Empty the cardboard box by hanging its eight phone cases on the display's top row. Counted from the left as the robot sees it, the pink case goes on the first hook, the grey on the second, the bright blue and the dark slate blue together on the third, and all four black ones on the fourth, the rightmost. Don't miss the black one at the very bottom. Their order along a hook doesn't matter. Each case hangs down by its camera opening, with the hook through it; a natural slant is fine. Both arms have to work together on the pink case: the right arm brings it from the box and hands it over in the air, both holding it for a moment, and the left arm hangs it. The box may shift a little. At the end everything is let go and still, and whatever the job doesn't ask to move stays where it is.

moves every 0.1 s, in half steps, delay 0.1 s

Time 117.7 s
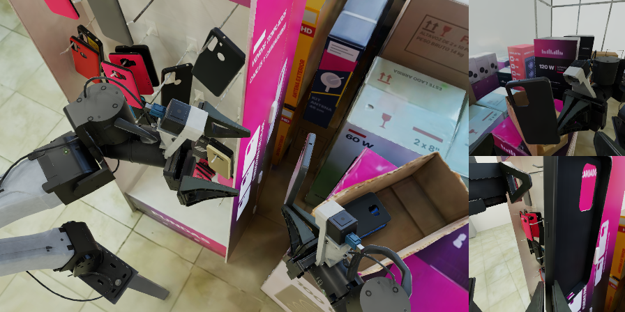C563 R518633294449503586585514550009 L503612302598502479479500402091

R473476491517482498500 L517504498
R475474490517482498500 L519508497
R475478490514482497500 L520506499
R475478490516482496500 L520506499
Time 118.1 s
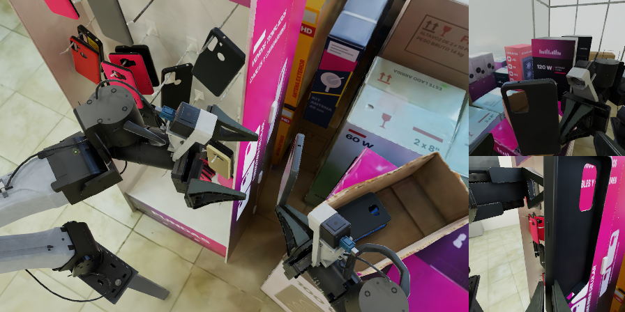C563 R515632294443498582582509557009 L506613301597501478478499402091

R478476491517484498500 L519506502
R483482493511488499500 L513504503
R487484493506492499500 L506502504
R490482494504494500500 L504498503
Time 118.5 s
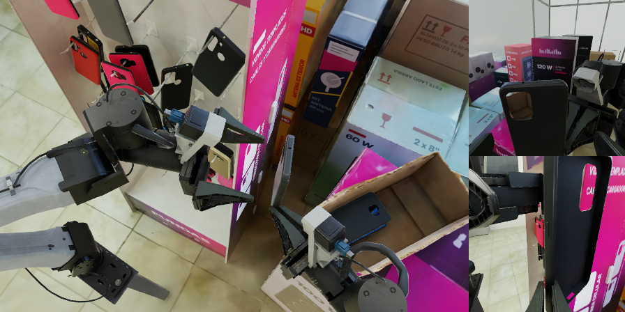C563 R513631293439495579579504562009 L508613301598502478478499402091

R493482495505494502500
R493482495504494503500
R493482495504496503500
R494482496
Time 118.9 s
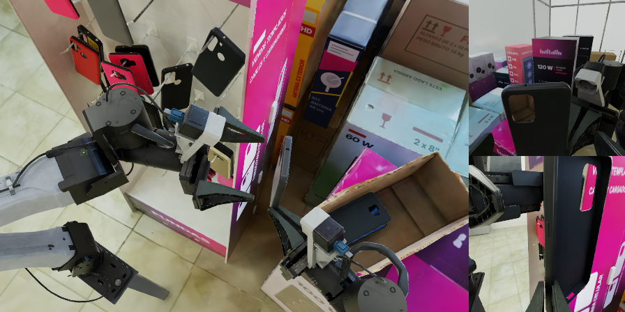C563 R513631293438495578578503563009 L508613301598502478479499402091

R494482496
R494482496
R494482496
R494482496
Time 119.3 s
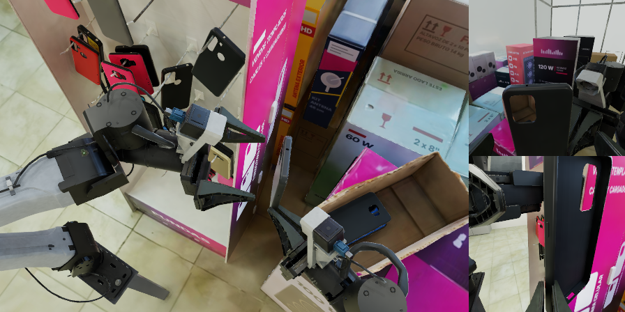C563 R513631293438495578578503563009 L508613301598502479480498402091

R495482498
R496482497
R497482499
R497482499
R497482499 L511510499499498503500
R497482499 L520518499500496504500
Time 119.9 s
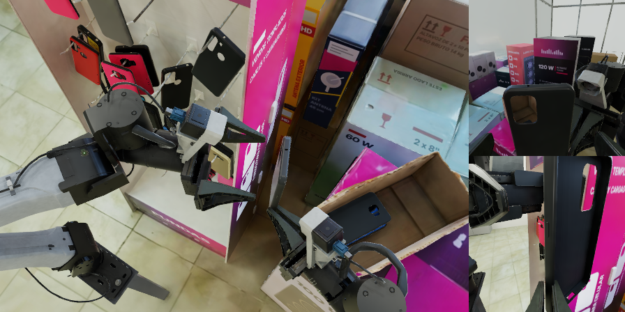C563 R512631293437495578578503563009 L508613301598502480480498402091

R497482499 L527526500499494507500
R497482499 L528526502499492507500
R499484498 L528522502500492504500
R499484498 L529518504503494501500
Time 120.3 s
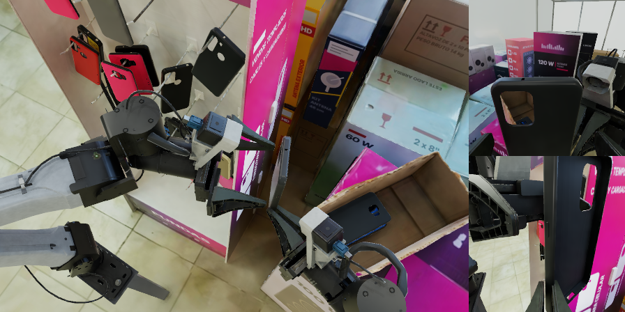C563 R512631293437495578577504563009 L513617300598505481481495402091

R499484498 L529516504
R500484500 L528520502
R500484500 L519514502
R500484500 L508510503
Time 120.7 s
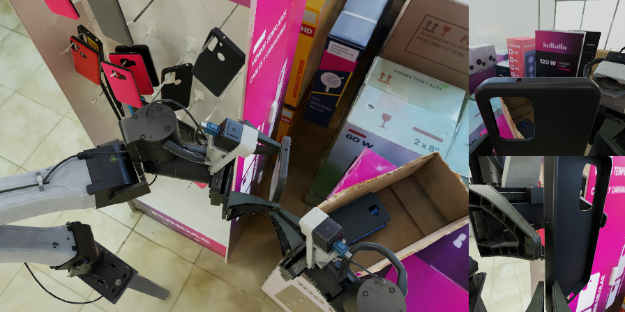C563 R512631293437495577577504563009 L517620299598506482482495402091

R500484500 L502504504
R500484500
R500484500
R500484500
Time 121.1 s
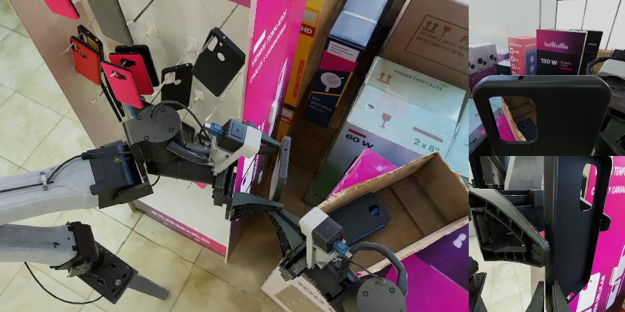C563 R512631293437495577577504563009 L518620300598506483483495402091

R500488500 L500502500502500499467
R500488500 L500502500500500500467
R500490500 L499504498501500502484
R500490500 L499504498501500502485
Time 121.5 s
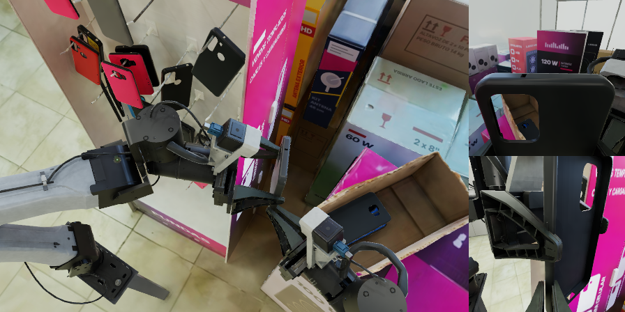C563 R512630293437494577577504564009 L518620300598505483483495401073

R500490500 L499504498501500502485
R500490500 L499504498
R500490500 L499504498
R500490500 L499504498
R502490499503500501517 L499504498
R500490500503500501517 L499504498
R502496499502500499509
hold
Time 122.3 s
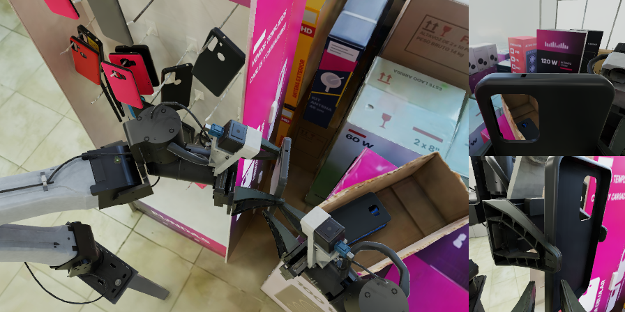C563 R512629293437493577577503564025 L518620300598506483483495402073

R502504499
R502504499
R512506487
R521508476
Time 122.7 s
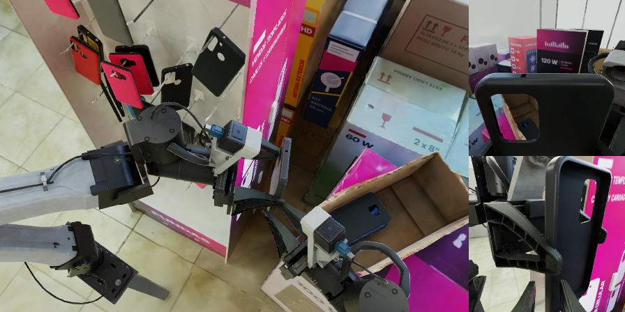C563 R512628293436492577577502564025 L518620300598506483483496401073

R536514460
R547534452490502498500
R552558465474512502519 L481494516504486500490
R551568481462522505519 L466486530510472502490
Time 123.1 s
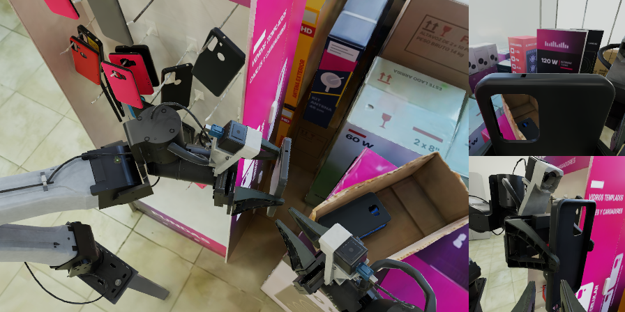C563 R517623286437489577578500563030 L518621300598507484484496401073

R551566499456530506509 L452476542515460499490
R557562512457538508500 L448472548518452500490
R564550520459542507500 L449480555519448502490
R565532523463544507500 L453484557519448502490
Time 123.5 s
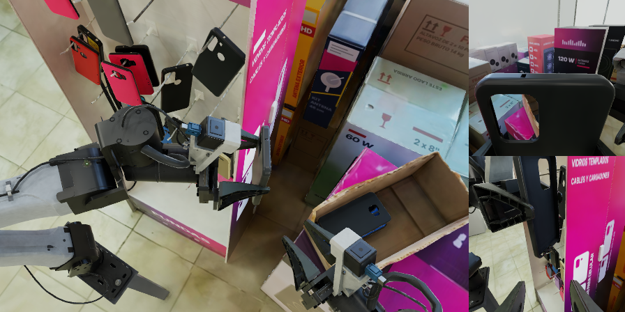C563 R522632284446506584583515553044 L510617304600509502502502400073

R567520522468546507500 L452482560519448502490
R568520520467546505500 L449484559517446503490
R568524520465546506500 L449482559517446503490
R565524519467546505500 L446476558519446502490
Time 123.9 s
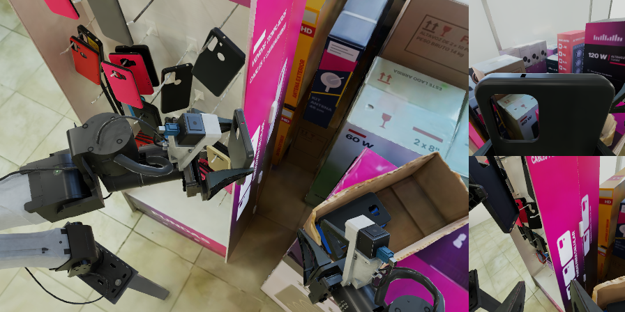C563 R529635286462522590591527532044 L503615311596510527526511404073

R564530520464546505500 L443476560519446502490
R565538519462546505500 L442472558519446502490
R565538519462546505500 L440468559517446503490
R563536518462546505500 L439468557517444503490
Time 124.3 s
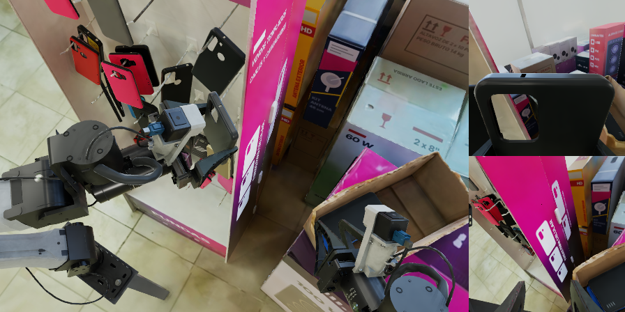C563 R537637288479538590594533508044 L495612319586508551548521415073

R564534515462546505500 L437466558519444502490
R563534513462546505500 L437466556519444502490
R563534513462544505500 L446470565516448501490
R562536512462544505500 L456472573516452501490
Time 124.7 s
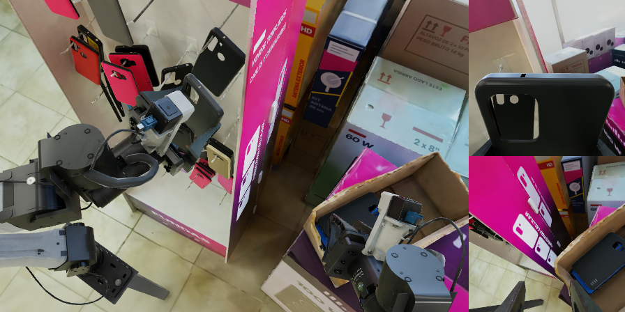C563 R544640290495556583592535482044 L487610327570505571567530432073

R562536512462544504500 L479482573511466499490
R565536510463546503500 L501498569507478501490
R567534509463546503500 L519508560504490503490
R566534507463546503500 L529512553
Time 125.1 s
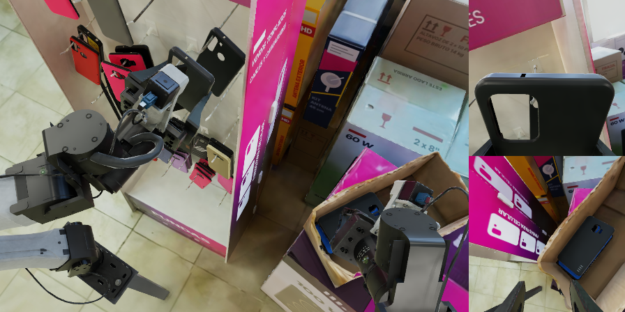C563 R550644291507571570585532459044 L483607338555500583579533448073

R566534507463546503500 L525506532
R564536508463546503500 L518498513502506499490
R564544506462544504500 L510488502502506495490
R561550505462544505500 L507488501502506495490
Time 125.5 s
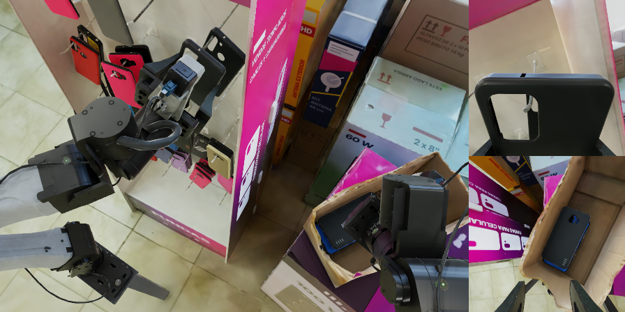C563 R557647293516584552574524437044 L486610343553502584579535449073

R555568504462540505500 L505488502502504495490
R550582502462538508500 L505488502
R541592497464534509500 L505490502
R536588495469530509500 L505490502
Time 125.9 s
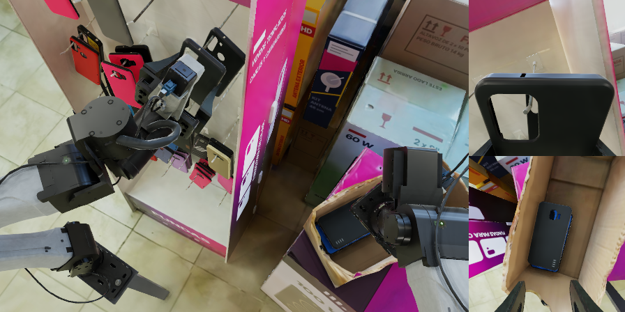C563 R563655295519593532560515422044 L486610343554502584579535449073

R527576491473524509500 L505492502
R520552490480516505500 L505492502
R517548489483514506500 L505492502
R517546489483512506500 L505492502
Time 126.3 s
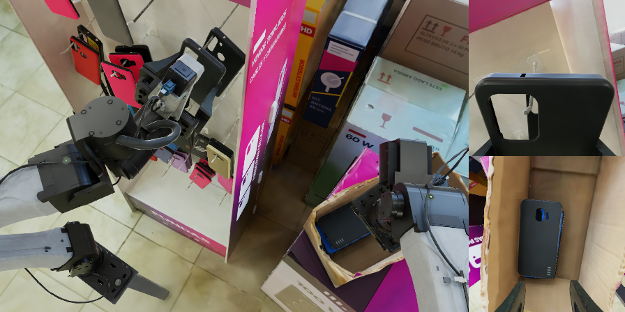C563 R566664296519596521552509415044 L486610343554501584579535449073

R517550489481512507500 L505492502
R516550487480510505500 L505494502
R513546487480510505500 L503496501
R513542487482508504500 L502496499
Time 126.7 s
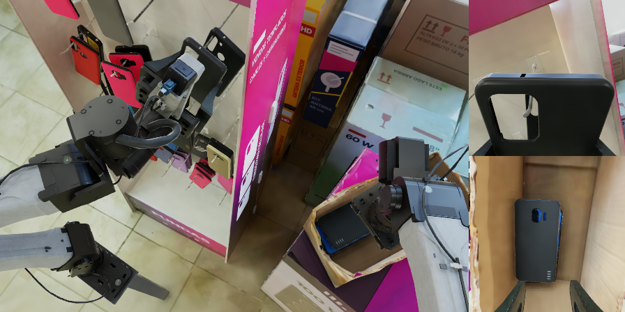C563 R566668296517597517548507413044 L486609343555501584578534448073

R515542486483508506500 L500494500
R515542486483508506500 L500494500
R515538486484508504500 L500494500
R513532485486506503500 L500494500
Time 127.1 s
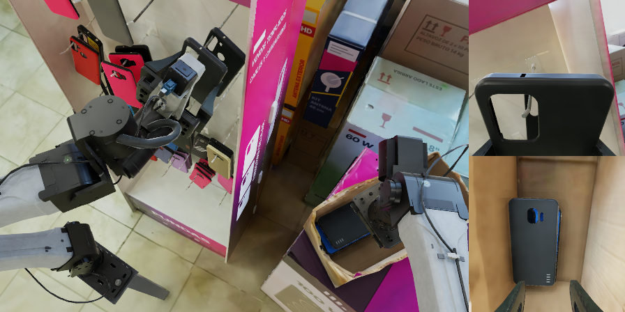C563 R567670296515598513546505411044 L486610343555501584578535448073

R512526483487506502500 L500494500
R512524483487504502500 L500494500
R512524483487504502500 L500496500
R512524483487504502500
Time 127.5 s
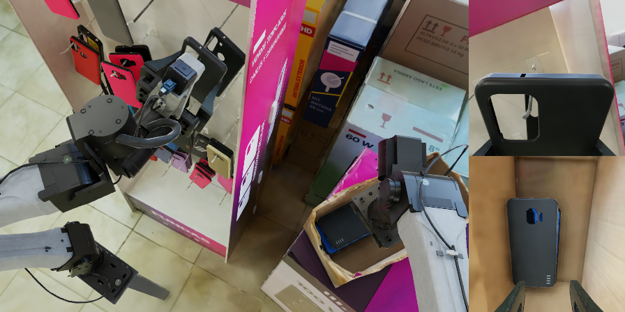C563 R567671296515598513545505411044 L486609343555500583578534448073

R513524485487504502500
R513524485487504502500
R513526485489504501500
R512528483487504502500
R512528483487504502500
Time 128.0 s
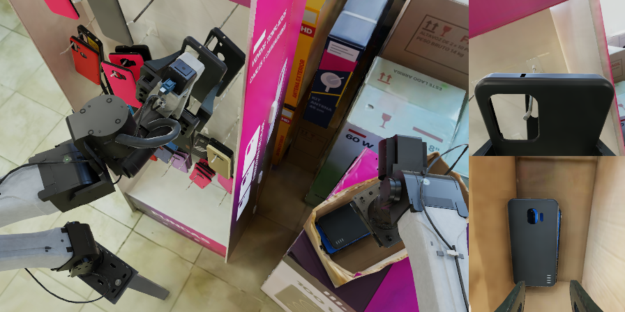C563 R567671297515598513545505411044 L486609343555500583578534448073

R512528483487504502500
R512528483487504502500
R512528483487504502500
R526538494490504503500 L500504504498500501490
R537548506492502506500 L500508509
R541550520497500508500 L501510511496500502490
R539546529502496508500 L503514510
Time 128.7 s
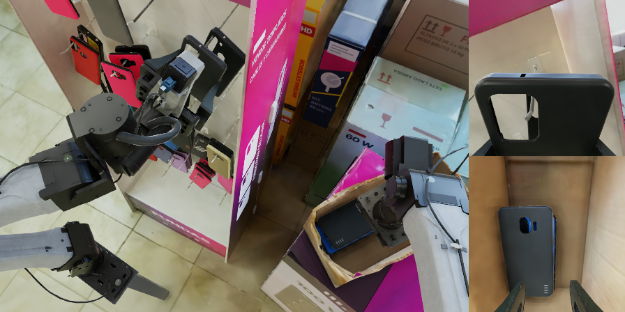C563 R571675297514599510542504409044 L486609344555500584579534449073

R536538531504494507500 L504514509494502501490
R531530531504494507500 L504514507494502501490
R525524523504494507500 L503512505
R518526518503494505500 L503512505
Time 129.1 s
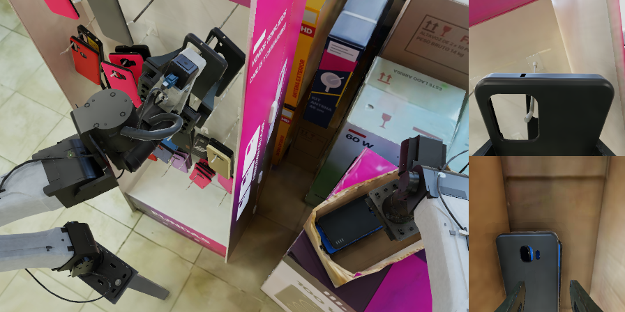C563 R577681302510599512541507409044 L487610346555502584578534448073

R513526512500494504500 L504514507495502503490
R509524509497494504500 L504516507495500503490
R505524506496494502500 L504514507
R504522504496496502500 L504512507
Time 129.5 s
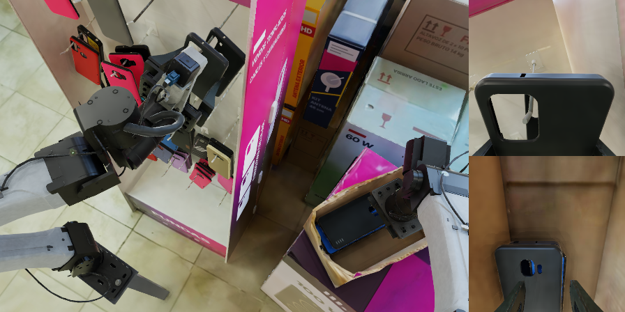C563 R579684303508599512542508410044 L487612347555503583578534447073

R504522503496496502500 L504510507
R504518503 L504510509
R504512503 L505508511
R504508503 L505506506
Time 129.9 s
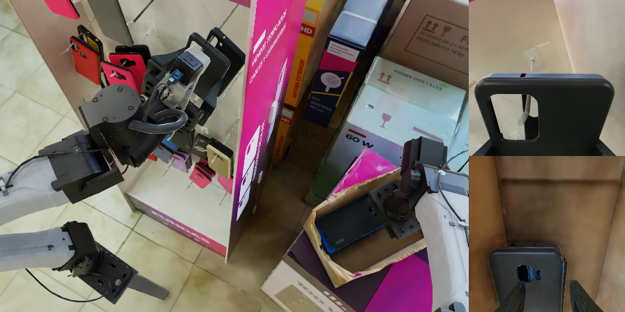C563 R579686303507599510542506410044 L487613349555504584578534447073

R504508504 L504506503
R504506503
R504506503
R504504503
